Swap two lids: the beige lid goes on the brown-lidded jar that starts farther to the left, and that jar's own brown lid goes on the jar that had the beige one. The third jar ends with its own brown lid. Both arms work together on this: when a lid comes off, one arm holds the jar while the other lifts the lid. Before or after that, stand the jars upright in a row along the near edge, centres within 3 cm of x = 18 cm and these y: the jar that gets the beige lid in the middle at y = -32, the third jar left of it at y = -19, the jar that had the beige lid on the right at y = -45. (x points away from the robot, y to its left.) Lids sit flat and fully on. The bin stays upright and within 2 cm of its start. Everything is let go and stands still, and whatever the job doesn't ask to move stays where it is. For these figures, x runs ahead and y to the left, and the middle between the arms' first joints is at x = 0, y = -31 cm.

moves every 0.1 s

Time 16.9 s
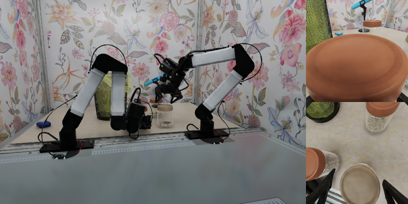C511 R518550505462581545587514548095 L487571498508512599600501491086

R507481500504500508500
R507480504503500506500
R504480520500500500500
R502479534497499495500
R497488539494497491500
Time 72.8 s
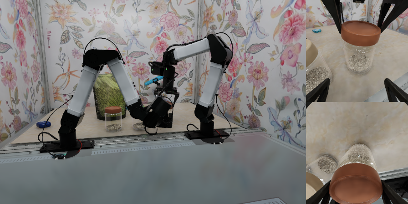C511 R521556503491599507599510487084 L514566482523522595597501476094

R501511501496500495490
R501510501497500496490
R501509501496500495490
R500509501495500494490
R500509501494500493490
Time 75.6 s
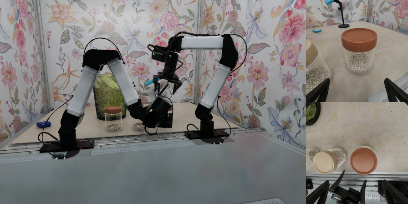C511 R519537499481595525598515515095 L514566482523522595597501476094

R508477498515478494500
R506479498514477495500
R505480498514476497500
R503481498513475498500
R503481498513475499500
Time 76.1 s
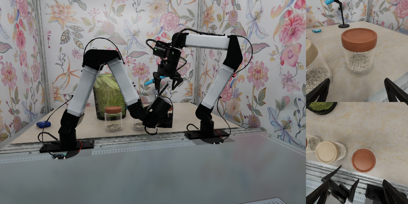C511 R519532497477592531589508544095 L514566482523522595597501476094

R501482498513474500500
R499482498512474501500
R497482498512473502500
R496483497511476502500
R495485497509478503500
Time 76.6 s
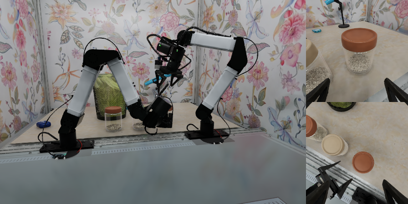C511 R519528495469589532572501569095 L514566482523522595597501476094

R496487498507485503500
R496489498505490504500
R497491499503495504500
R497492500502497504500
R498492500502498504500
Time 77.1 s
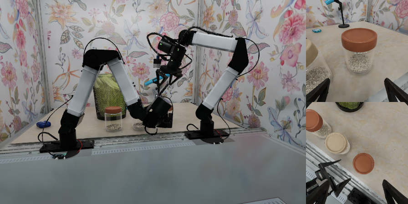C511 R518527495465588532565498576095 L514566482523522595597501476094

R498492500502498504500
R498493501502499504500
R499495501501500503500
R499497501
R499498500
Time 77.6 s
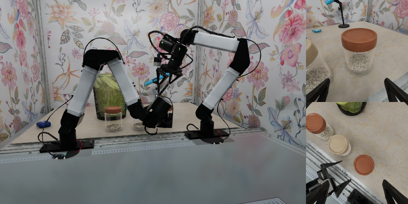C511 R518526495462587533564499577095 L514566482523522595597501476094

hold
hold
hold
hold
hold
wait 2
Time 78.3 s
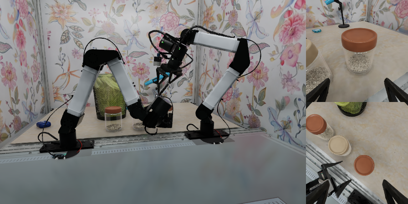C511 R518525495462586533564499577095 L514566482523522595597501476094

hold
hold
hold
hold
hold
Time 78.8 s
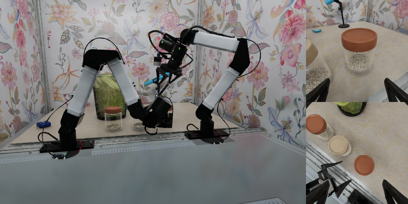C511 R518525495462586533564499577095 L514566482523522595597501476094

done
